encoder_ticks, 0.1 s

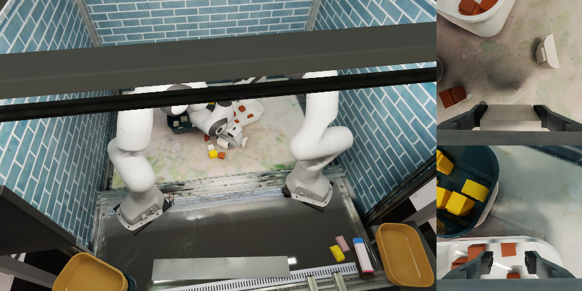R joints -45 30 11 -120 -12 150 54, 551 -171 87, 3 0 -100, 33 -94 1, 42. L joints -8 20 5 -141 -7 161 37, 267 -25 70, -1 -1 -100, -68 -73 1, 63. Camera -571 113 1191, 59 -8 -81, -13 -99 0
1541,2388,2175,682,1906,3758,2662,42,1959,2276,2099,440,1972,3884,2471,63

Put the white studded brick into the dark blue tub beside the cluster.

1556,2259,2196,524,1956,3779,2812,44,2006,2203,2131,434,2013,3814,2638,58
